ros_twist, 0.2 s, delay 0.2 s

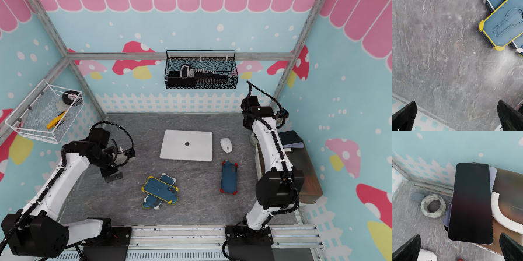R 362 -409 284, 25 -69 -68, -95 -31 -4, 97. L 249 276 177, 23 -9 -97, -89 -41 -17, 100. Camera -115 -71 896, 63 -1 -78, -1 -100 1

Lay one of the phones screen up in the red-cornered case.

right_twist: {linear: {x: -0.003, y: 0.008, z: -0.002}, angular: {x: 0.02, y: -0.02, z: 0.00}}
right_gripper: {position: 0.098}
left_twist: {linear: {x: 0.000, y: 0.000, z: 0.000}, angular: {x: 0.00, y: 0.00, z: 0.00}}
left_gripper: {position: 0.100}
